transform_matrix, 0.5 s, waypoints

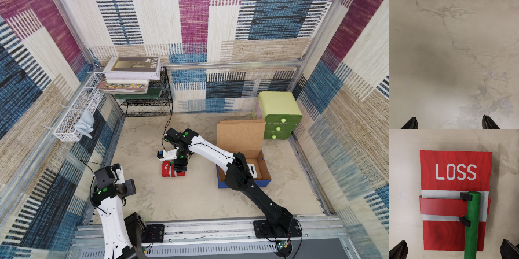R 310 142 81, 0 27 -96, 100 1 0, 94. L 178 384 102, 43 11 -90, 29 -96 2, 61. Camera -109 46 883, 63 0 -78, -3 -100 -3
right matrix: -0.007 1.000 -0.005 0.310 0.964 0.008 0.266 0.142 0.266 -0.003 -0.964 0.081; gripper: 0.094
left matrix: 0.856 0.288 0.430 0.178 0.267 -0.957 0.110 0.384 0.443 0.020 -0.896 0.102; gripper: 0.061

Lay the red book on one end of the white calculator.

right matrix: 0.019 1.000 -0.017 0.310 0.973 -0.014 0.230 0.150 0.230 -0.020 -0.973 0.044
left matrix: 0.849 0.297 0.437 0.178 0.263 -0.955 0.137 0.387 0.458 -0.002 -0.889 0.105; gripper: 0.060
